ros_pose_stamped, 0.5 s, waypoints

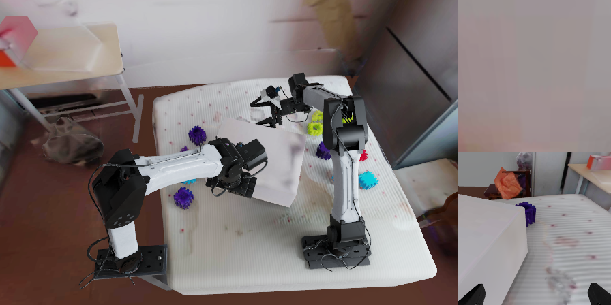R 462 -111 96, 0 96 -29, 100 0 1, 95. L 185 -7 84, 16 -5 -99, -36 -93 -1, 95. Camera -172 22 865, 53 -3 -85, -7 -100 -1
right_pose: {position: {x: 0.4618, y: -0.1108, z: 0.0962}, orientation: {x: -0.564, y: -0.573, z: -0.424, w: 0.417}}
right_gripper: {position: 0.0946}
left_pose: {position: {x: 0.1852, y: -0.0068, z: 0.0839}, orientation: {x: 0.980, y: -0.181, z: 0.085, w: 0.010}}
left_gripper: {position: 0.0946}

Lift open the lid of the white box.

right_pose: {position: {x: 0.4615, y: -0.1106, z: 0.0973}, orientation: {x: -0.561, y: -0.572, z: -0.424, w: 0.421}}
left_pose: {position: {x: 0.1918, y: -0.0071, z: 0.0976}, orientation: {x: 0.980, y: -0.179, z: 0.090, w: 0.006}}
